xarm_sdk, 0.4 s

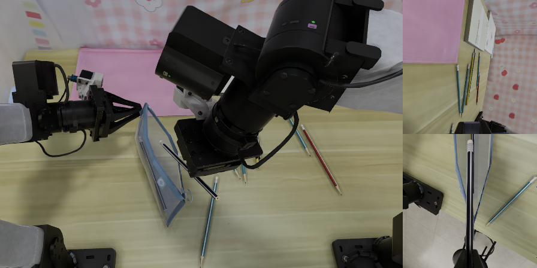R 110 55 212, -8 37 -93, 31 -87 -37, 6. L 297 179 100, 34 -86 -38, 15 -34 93, 16. Camera -52 59 596, 50 -3 -87, -4 -100 1
right.set_servo_cartesian([110.4, 55.1, 211.7, -158.2, -2.7, 18.6])
right.set_gripper_position(58)
left.set_servo_cartesian([296.5, 178.9, 99.6, 112.1, 0.8, 22.1])
left.set_gripper_position(146)

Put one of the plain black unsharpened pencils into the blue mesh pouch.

right.set_servo_cartesian([146.6, 87.2, 159.8, -158.1, -1.1, 19.8])
right.set_gripper_position(0)
left.set_servo_cartesian([296.6, 178.9, 99.8, 112.2, 0.8, 22.1])
left.set_gripper_position(0)
